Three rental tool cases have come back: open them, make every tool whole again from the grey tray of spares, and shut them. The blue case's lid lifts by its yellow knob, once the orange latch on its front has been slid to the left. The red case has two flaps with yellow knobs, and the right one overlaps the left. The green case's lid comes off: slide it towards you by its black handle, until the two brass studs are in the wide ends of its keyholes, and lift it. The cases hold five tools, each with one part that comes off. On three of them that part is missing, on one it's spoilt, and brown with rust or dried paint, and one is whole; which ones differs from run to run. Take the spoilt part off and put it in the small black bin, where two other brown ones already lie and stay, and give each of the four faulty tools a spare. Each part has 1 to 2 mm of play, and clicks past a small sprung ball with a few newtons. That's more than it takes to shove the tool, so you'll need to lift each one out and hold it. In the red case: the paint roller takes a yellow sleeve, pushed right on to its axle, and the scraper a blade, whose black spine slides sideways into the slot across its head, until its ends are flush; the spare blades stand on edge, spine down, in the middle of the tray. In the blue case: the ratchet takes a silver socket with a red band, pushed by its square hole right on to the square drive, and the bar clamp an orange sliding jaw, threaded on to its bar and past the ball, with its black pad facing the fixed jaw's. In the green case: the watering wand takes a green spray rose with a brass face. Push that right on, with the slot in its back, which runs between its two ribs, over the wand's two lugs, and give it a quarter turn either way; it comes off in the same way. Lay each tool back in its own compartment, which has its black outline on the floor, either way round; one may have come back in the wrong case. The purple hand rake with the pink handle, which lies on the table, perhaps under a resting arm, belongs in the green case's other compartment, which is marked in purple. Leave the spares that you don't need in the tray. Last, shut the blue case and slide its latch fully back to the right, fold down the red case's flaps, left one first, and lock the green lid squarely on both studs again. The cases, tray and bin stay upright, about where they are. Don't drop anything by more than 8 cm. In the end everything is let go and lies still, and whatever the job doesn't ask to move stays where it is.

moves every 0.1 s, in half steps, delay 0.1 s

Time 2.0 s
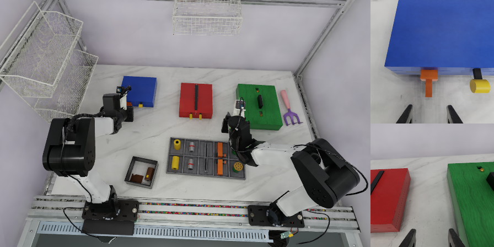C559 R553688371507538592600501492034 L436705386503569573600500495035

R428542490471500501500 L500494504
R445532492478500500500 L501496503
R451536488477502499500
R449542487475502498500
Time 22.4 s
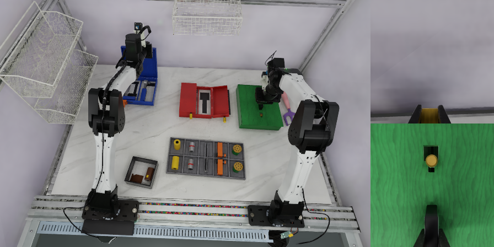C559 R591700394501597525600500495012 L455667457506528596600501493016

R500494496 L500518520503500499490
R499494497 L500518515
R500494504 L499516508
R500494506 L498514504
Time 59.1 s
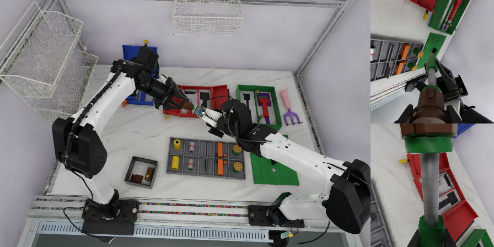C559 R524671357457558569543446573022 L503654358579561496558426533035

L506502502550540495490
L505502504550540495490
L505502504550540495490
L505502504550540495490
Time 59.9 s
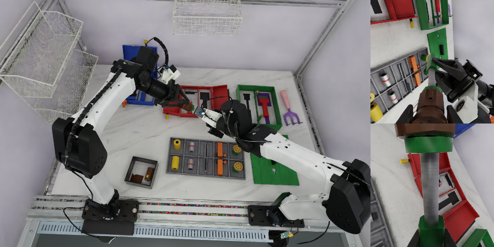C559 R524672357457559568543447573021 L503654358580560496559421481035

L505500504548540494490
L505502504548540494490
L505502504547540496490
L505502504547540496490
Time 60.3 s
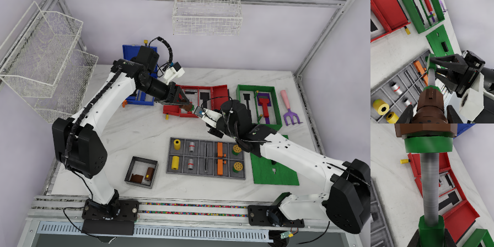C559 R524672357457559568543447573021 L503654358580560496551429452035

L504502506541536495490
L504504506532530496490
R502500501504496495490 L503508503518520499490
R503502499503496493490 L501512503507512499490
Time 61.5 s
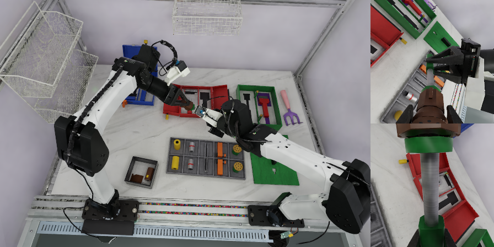C559 R524672358457558569544447572021 L504653359580559494537442427035

R496496498 L498504504
R496496498 L498504504
R498496499 L499504502
L498504504
L498502504
R498496499 L498502504
R498496499 L499502502
R498496499
hold
R500496500
L500504500496492505490
R500496500 L502508501490484509490
R498496499 L502508501492486510490
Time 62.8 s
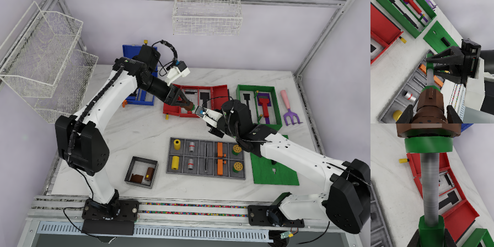C559 R524672358457559569544447573022 L504654359580559494538440430035

R498496499 L503508499497490507490
R497496501 L501506498500494506490
R497496501 L501506498502496505490
R497494501 L499506497504498506490
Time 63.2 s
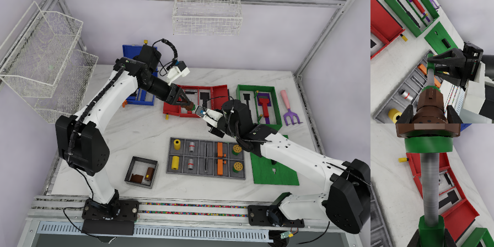C559 R525672358457559569544447573022 L505654359580560494542437435035

R497496501 L499506497506498507490
R496494500 L499504497505498504490
R496492500 L498502499505498504490
R495490502
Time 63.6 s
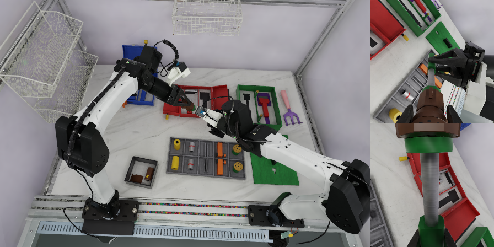C559 R525673357458559568544447573022 L505655359579561496544439434035

R495492502
R495492502
R495492502
R495492502
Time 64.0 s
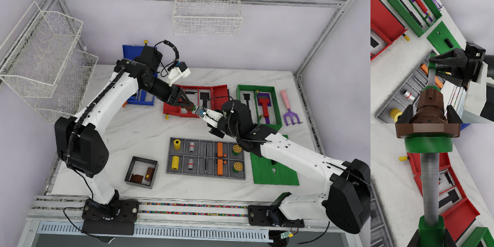C559 R525673357458559568544447573022 L505655359578562496544440433035

R495492502 L500500500508506501490
R496492500 L503498499516510502490
R496492500 L503498499514510504490
R497492501 L503498499512508503490
R497494501 L502498501506506500490
R497492501
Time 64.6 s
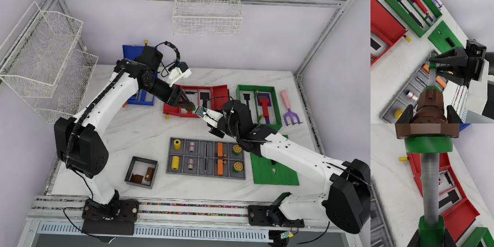C559 R525673358458559569544447573022 L505655359578563497543444429035

R497492501
R497492501
R497494501
R497494501
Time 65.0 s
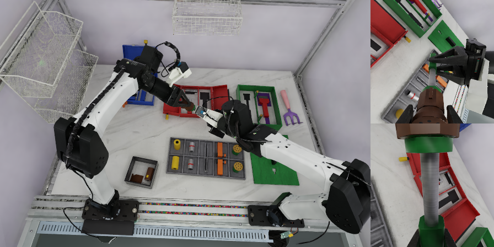C559 R525672358457559569544447573022 L505654359578563497542445428035

R497496501
hold
L503504499
L503504499
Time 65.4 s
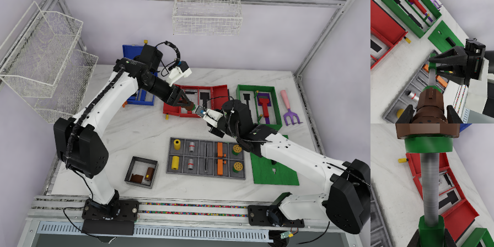C559 R525672358457558569544447572022 L505654359578563498542446427035

L503504499
L494500498496496505490
L487496495496494509490
L485488494496494509490
L483482495498492510490
R504504500 L483474493499494508490
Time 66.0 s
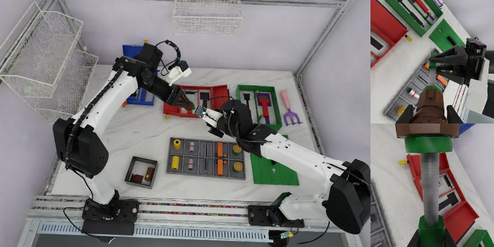C559 R524671358456557569544447572022 L504653358576565498544447428035

R508506501498504495490 L483470493498494506490
R511510500496504494490 L481468499500496500490
R513518499494504493490 L476470505502496496490
R516526498493504491490 L478480506
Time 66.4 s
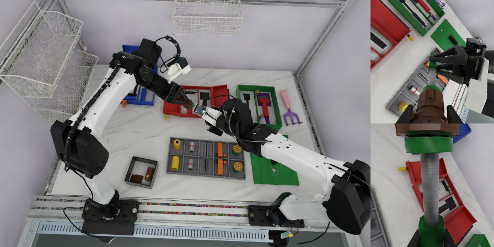C559 R522668358453554570545446572022 L503649358574568500547449428035

R517528496493504491490 L483482504
R517528496493504491490 L488484504
R515526495493504491490 L490486504
R512524496493504491490 L490486504
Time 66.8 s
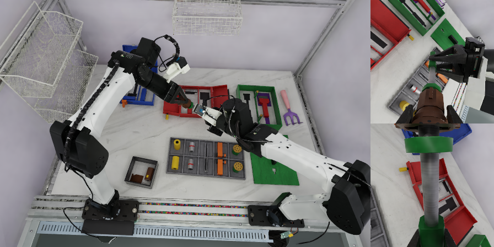C559 R522668358453555569544447572022 L502649358574568500547449427035

R512522496494504493490 L490486504
R508518497496502494490 L492484503
R501512498 L496486505
R497510497 L498488504
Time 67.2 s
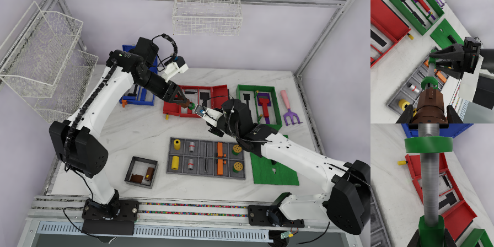C559 R524670358457558570544446572022 L501648358574567499547447429035

R496508498 L501494503
R496508498 L501496503
R496508498 L499496502
R496506498 L499496502
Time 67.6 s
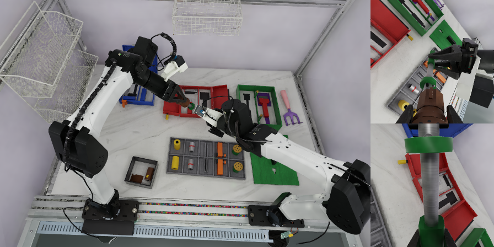C559 R524671358457558569544446572022 L501647358575566499546447429035

L499496502
hold
R498496499
R497496501
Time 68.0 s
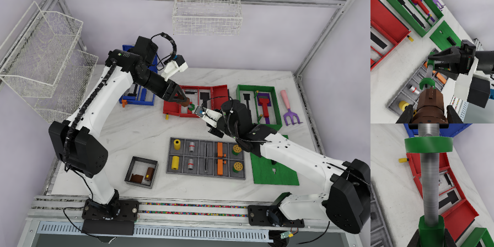C559 R524672357458559569544447572022 L501647358575566500546448428035

R497496501
R497496501
R497496501
R499496502
hold
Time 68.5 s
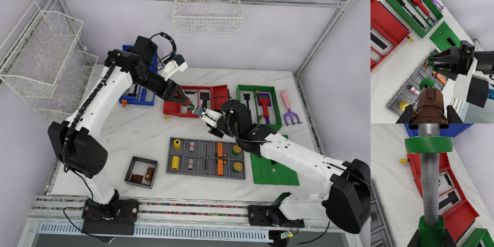C559 R524672357457559569544447573022 L501646358575566501546448428035

hold
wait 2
L483520499505492509490
L465536496512484518490
R500494500504492495490 L450552484512480524490
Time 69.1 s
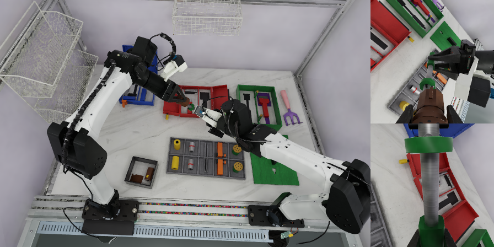C559 R524672358457558569544447572022 L500648358574567502547449428035

R502488501509484489490 L446556478512478529490
R502482501512476486490 L445560475511478531490
R500482500512480488490 L462548488508482523490
R500474500514478488490 L462548487506484522490
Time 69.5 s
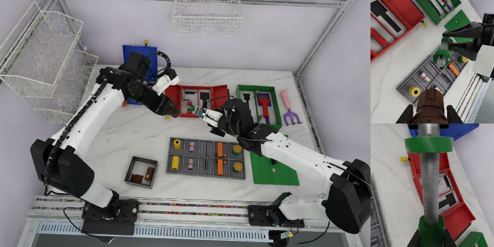C559 R525672358455558568536442573022 L492656351565575510558459430035

R502466501516474487490 L459552483506482522490
R506458502520472484490 L450564469504482526490
R502458501517478490490 L462546478502484520490
R500452500517476490490 L465542479504484521490
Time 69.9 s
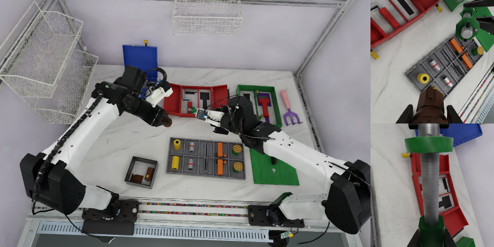C559 R526671359453558566524436573022 L485663346557581516567466434035

R501448503520474489490 L462550476506484522490
R508444508521474487490 L451566460502482527490
R504452502517478490490 L461548473502484520490
R503454499517478490490 L461544479504484521490
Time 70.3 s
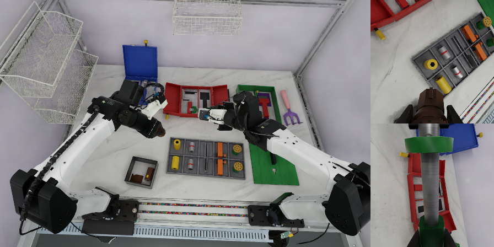C559 R528667361449555566513429569022 L479670339548586520573474437035

R503454497518476488490 L459550479503482523490
R506450500519474486490 L450564464502480527490
R504452500515480491490 L461548473502484520490
R503454499515478491490 L459546474504482521490
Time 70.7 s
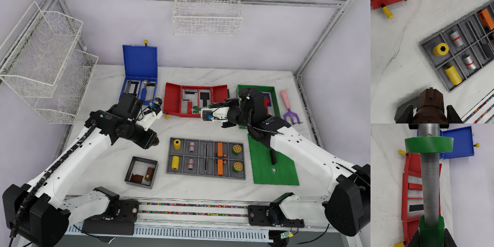C559 R529664362447554565503424565022 L473677334540589524578481440035

R503456497515476489490 L455548473503482523490
R507454499516474487490 L447562461502480527490
R503460497515478491490 L454550470501482524490
R502460494515476489490 L460550466500486522490
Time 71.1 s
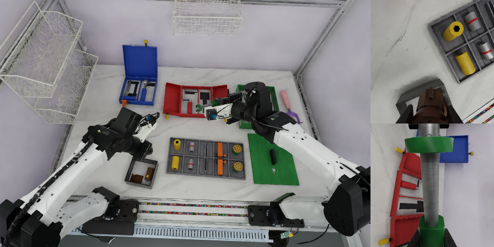C559 R531659364443551564492419558022 L467684326529592527583490445035

R504464495514476486490 L464552461499490519490
R505458498517474485490 L464560451499494519490
R503464497513480490490 L471546464498494514490
R503466497514474486490 L481526483499494513490
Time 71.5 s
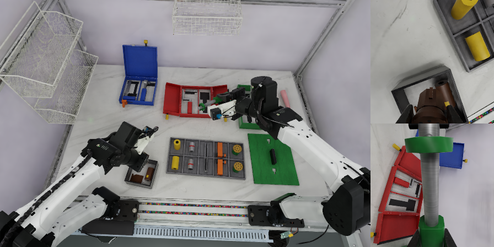C559 R533654366440549563483415550022 L463692319523593528584495446035

R507466499516470483490 L486514498498492510490
R506470500513474484490 L487510499499494508490
R504474502509480489490 L487510499499494508490
R501486498504486491490 L487510499499494508490
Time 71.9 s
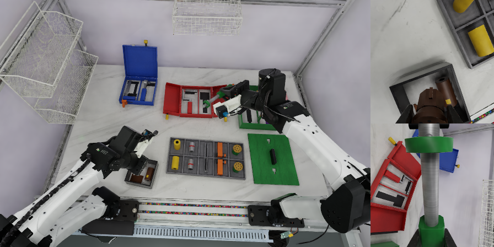C559 R535648368437547562473412539022 L462693318522593529585496447035

R502486501500490494490 L487512499497494507490
R506484502502494496490 L490512498497496507490
R505484504502494496490 L494508498498498506490
R503486503501494498490 L496504498
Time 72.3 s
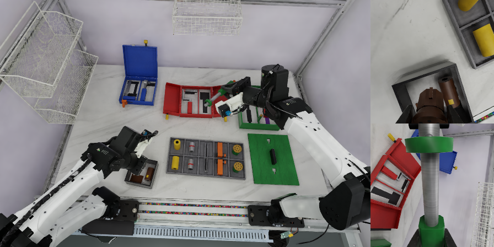C559 R536646369436546561469412534022 L461694318519594529586498448035

R503484503501494498490
R501484503
R500488500
R497492497
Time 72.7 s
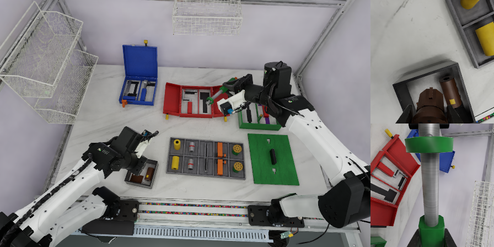C559 R537645371436545562468411532022 L461694318518594529586499449035

R496498494
R497498492
R496498494
R496498494
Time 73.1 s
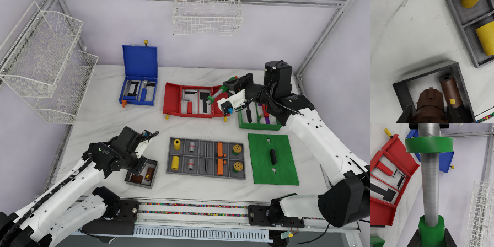C559 R537644371435545561467411531022 L461694318518594529586499449035

R498498495
R498500495
R499502497
hold
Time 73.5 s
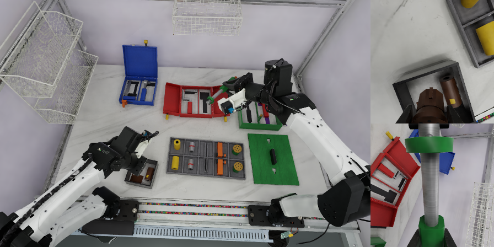C559 R537644370435546560467411533022 L461694318518594529586499449035

hold
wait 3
L498514499491500505490
L496528498482498512490
L497538497474498515490
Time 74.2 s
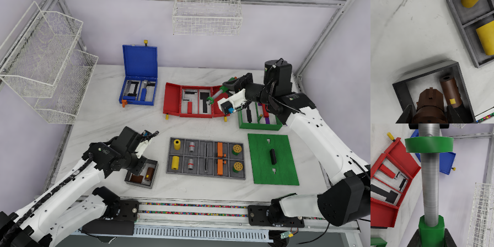C559 R537644370435547559467412533022 L460695318517595527586499449035

L500538500473500517490
L503526503479500513490
L506506511491500507490
L508502512494500504490
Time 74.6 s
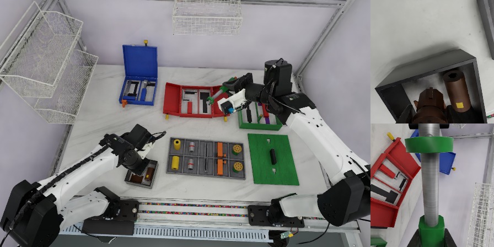C559 R537644370435547559467412533022 L459703316506599510586500449035

L506504511494500504490
L506506511491500505490
L505508509491498505490
L507506509491500505490
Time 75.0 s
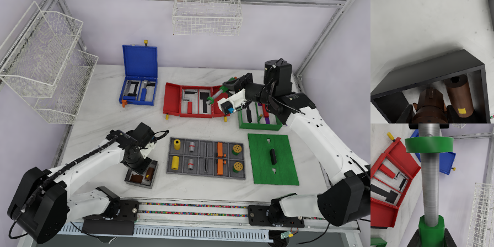C559 R537644370435547559467412533022 L459706316502600503586500449035

L505506509494500504490
L505500509
L505496509
L505492509501500498514
